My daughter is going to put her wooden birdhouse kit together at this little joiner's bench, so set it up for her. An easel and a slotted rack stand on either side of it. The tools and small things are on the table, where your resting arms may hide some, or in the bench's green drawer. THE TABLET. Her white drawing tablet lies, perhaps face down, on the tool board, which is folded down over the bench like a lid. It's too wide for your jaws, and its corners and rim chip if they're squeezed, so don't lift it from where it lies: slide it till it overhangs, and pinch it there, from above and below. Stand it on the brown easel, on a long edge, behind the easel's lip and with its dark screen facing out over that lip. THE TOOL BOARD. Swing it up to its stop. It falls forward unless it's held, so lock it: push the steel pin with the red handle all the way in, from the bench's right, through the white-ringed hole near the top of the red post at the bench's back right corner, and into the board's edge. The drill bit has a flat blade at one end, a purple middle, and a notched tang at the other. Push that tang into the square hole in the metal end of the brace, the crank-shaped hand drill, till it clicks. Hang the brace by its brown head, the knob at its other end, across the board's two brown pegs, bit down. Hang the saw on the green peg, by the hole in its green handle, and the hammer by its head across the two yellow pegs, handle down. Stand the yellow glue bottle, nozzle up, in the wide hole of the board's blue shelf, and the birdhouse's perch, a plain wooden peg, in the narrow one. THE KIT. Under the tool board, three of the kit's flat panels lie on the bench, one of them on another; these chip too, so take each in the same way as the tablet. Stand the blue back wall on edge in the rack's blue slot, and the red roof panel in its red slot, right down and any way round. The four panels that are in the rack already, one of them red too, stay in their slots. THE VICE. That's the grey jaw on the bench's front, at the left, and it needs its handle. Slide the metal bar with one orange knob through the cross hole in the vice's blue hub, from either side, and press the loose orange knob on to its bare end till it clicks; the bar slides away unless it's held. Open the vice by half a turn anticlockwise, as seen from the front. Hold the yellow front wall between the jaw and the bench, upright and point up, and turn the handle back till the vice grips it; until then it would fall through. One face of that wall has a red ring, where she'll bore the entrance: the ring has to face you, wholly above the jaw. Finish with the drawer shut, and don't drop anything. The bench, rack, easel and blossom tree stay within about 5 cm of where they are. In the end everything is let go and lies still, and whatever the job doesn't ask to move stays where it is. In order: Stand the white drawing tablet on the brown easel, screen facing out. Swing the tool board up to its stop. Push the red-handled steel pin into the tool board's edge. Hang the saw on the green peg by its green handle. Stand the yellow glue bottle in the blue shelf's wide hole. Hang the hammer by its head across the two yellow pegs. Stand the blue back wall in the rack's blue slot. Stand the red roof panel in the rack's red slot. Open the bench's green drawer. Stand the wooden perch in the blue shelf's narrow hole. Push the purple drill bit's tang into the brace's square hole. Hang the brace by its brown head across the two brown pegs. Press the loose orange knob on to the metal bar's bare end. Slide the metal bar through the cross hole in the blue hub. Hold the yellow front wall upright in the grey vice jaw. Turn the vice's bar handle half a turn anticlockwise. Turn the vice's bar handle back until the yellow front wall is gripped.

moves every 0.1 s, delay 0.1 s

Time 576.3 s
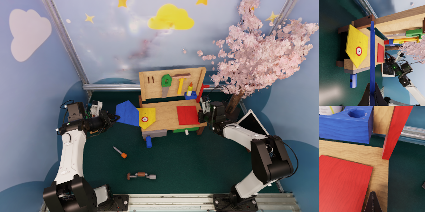C551 R562690396476554581596500529000 L451658360565549559554416510006

R499520498497501499500 L476504501489493526496
R499520498496501499500 L474510509489493526496
R498520497496501499500 L474514513489493526496
R494521495496501499500 L472517519490493526496
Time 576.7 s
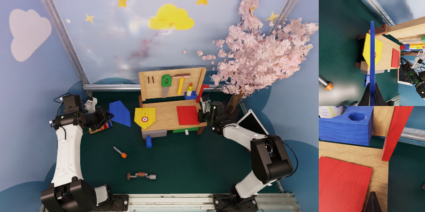C551 R561690397476554581596500529000 L443658361545567559572433520006

R489518493496501499500 L470517523491493527496
R482513490 L469520528492492527496
R478508490 L468522532493492528496
R476509488 L468524535494492527496
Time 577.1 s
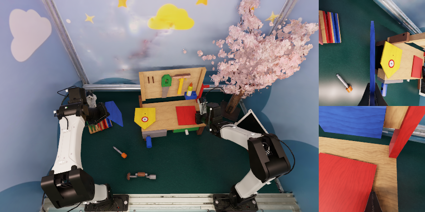C551 R556692395476555580596500529000 L436663367524580554584455530006

R477508488 L467523540496493526496
R485508490 L472516536499494522496
R487508491498503500500 L474515538500494520496
R487508491498503500500 L476516539500494520496
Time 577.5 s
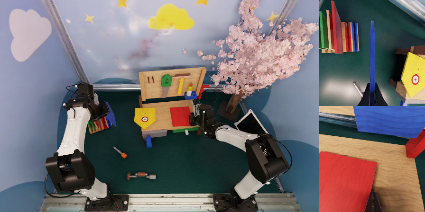C551 R549692392475555580596500529000 L428671375505587550590474536006

R485508491 L476517542500495519496
R483508491 L478520539500495518496
R485508492 L481519534501496515496
R487508493498502499500 L484515531502496513496
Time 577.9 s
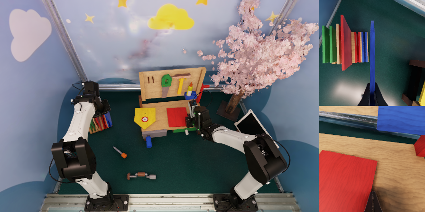C551 R543692390476554580596500529000 L423679384491588547591489539006

R488508494 L487512528502497512496
R492508496497501499500 L491508522502498509496
R496508498497500499500 L494508518502498507496
R498508498497500499500 L495507515502498506496
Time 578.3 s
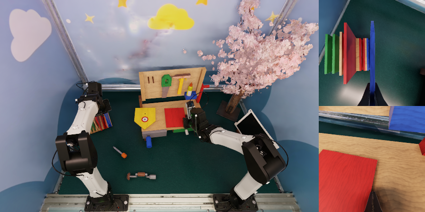C551 R541692389477554581596500528000 L420683389484587547591495541006

R498508498497500499500 L496510513501499505496
R498508498497500499500 L498515511500499504496
R498508498497500499500 L499519510499499504496
R499508498497500499500 L499521508498499504496
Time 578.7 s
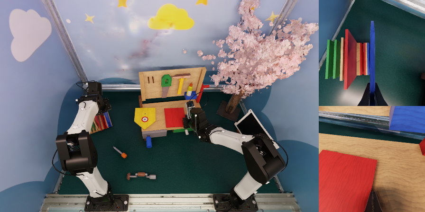C551 R540692389477554581596500528000 L419683390482585549591495541006

R500508497497500499500 L499520509498499504496
R500508497497499499500 L499517508498499503496
R500508497497499499500 L499513507499499503496
R500507497497499499500 L499511506499499503496
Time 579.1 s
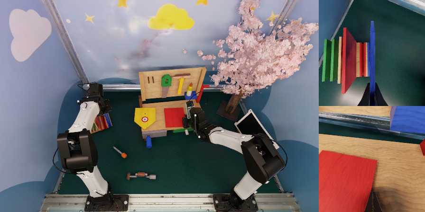C551 R540692389477554581596501527000 L419685391482585549591496541006

R501507497497499499500 L499511506499499503496
R501507497497499499500 L499510506498499503496
R501507497 L499510505498499503496
R501507497 L500509504
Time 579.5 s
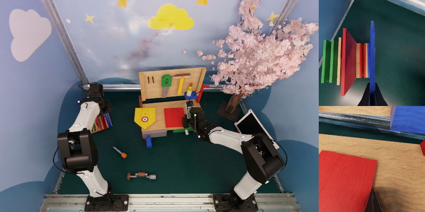C551 R540692389477554581596500527000 L419687392480586548591498541006

R501507497 L500504503
R501507497 L499499503
R501507497 L499498502
R501507497 L499498501
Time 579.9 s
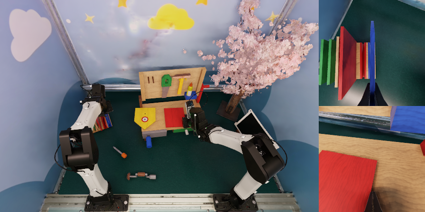C551 R540692389477554581596500527000 L419689392479586547591500541006

R501507497 L500498501
R501507497 L500498501
R501506497 L500498501
R501507497 L500498501
R501507497 L500498501
R501506497 L500498501
R501507497
